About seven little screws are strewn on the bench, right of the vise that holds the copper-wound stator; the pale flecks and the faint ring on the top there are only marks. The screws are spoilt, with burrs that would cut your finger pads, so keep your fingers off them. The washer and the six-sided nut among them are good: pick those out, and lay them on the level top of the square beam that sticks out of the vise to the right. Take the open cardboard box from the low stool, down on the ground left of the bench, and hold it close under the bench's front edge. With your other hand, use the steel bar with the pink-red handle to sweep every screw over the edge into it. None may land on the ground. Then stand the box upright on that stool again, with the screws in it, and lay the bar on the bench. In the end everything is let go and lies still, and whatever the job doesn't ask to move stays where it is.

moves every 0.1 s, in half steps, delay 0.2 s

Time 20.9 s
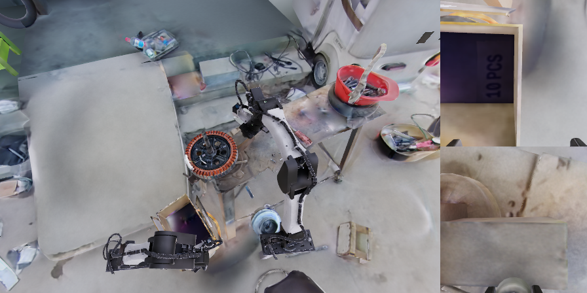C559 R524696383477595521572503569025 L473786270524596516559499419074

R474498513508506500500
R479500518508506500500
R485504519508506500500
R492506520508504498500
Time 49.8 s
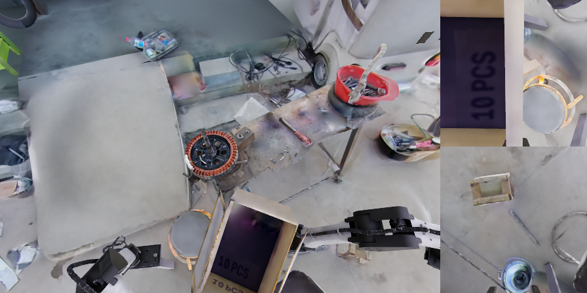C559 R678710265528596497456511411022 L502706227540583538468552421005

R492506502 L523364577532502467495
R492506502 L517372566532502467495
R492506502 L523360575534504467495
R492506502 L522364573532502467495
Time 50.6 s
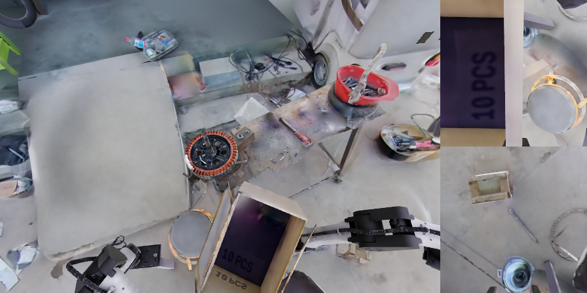C559 R677711265527596497456510411022 L505701232541582539465553423005

L522362573532500465495
L514370564530498466495
L511374559530498466495
L521356579532500465495
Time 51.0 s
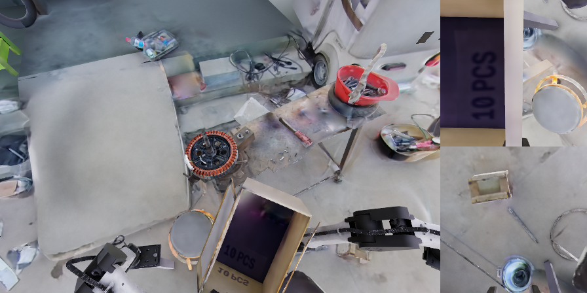C559 R677711265527596497455510411022 L506699235541582539464554424005

L523356577530498464495
L523360575529498462495
L514370562528498464495
L519356576530500464495
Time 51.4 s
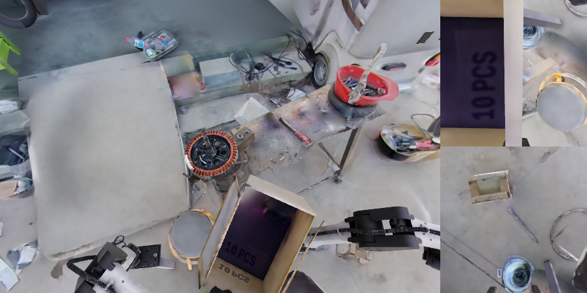C559 R677711265527596497455510411022 L508697238541582540463555425005

L521360575530498464495
L518360572529496462495
L512368561527496462495
L518352574529498462495
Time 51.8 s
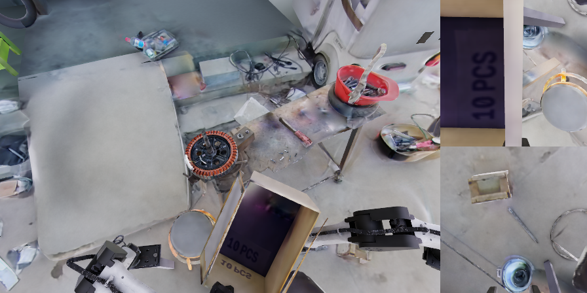C559 R677711265527596497455510411022 L509695241542581541462556426005

L518354574529498462495
L518356570527496460495
L512364561525494461495
L511368555525496461495
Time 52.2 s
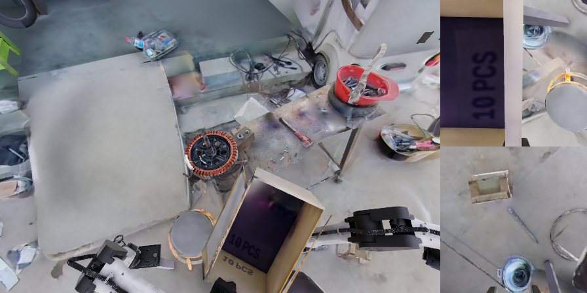C559 R677711265527596497455510411022 L510693244542581541461557428005

L521350575527496460495
L521350575527496460495
L518352572527494458495
L509366557525494461495
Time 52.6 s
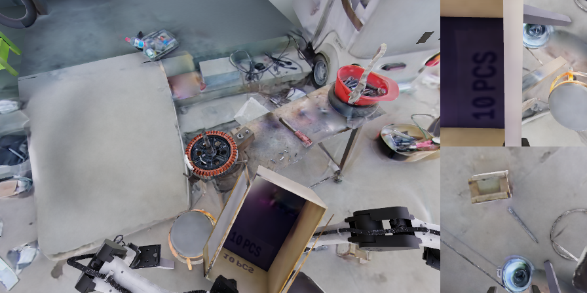C559 R677711265527596497455510411022 L512691246543580541460558429005

L516354570527496460495
L516354570527496460495
L515354566525494459495
L509362557525494459495
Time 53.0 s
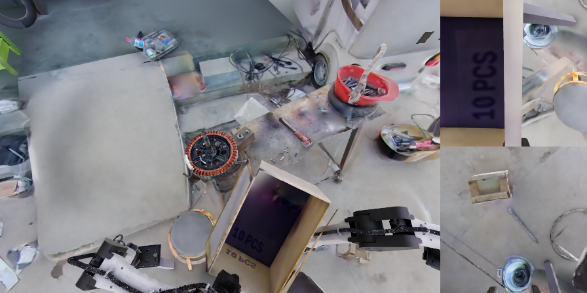C559 R677711265527596497455510411022 L513689248543580542459559430005

L516350570525494459495
L516350570525494459495
L515352566524494457495
L509364555524492457495
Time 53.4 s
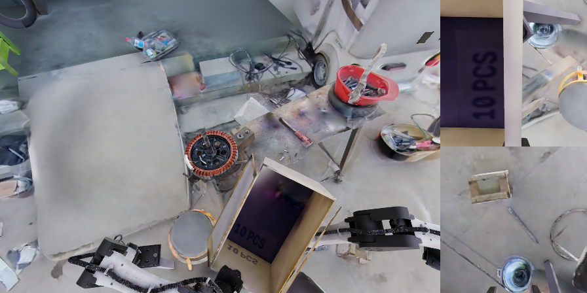C559 R677711265527596497455510411022 L514686252544579542459560431005

L506368550523494459495
L516352570524494457495
L516352570524494457495
L515352566524492455495
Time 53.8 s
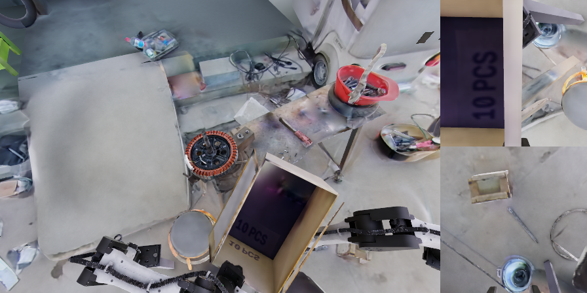C559 R677711265527596497455510411022 L515685253544579543458560432005

L512356553521492453495
L510360543522494455495
L510360541520492453495
L510360541520492453495
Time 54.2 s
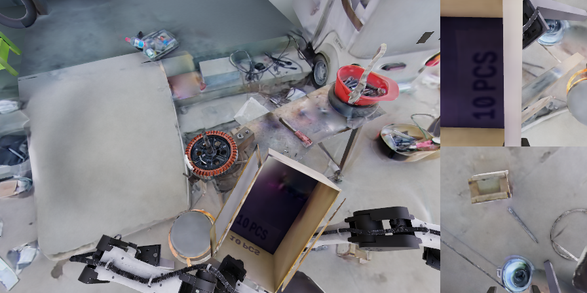C559 R677711265527596497455510411022 L516684257543579544457561433005

L518350564521492453495
L514370564523490459495
L523382585524488465495
L518416574523486473495
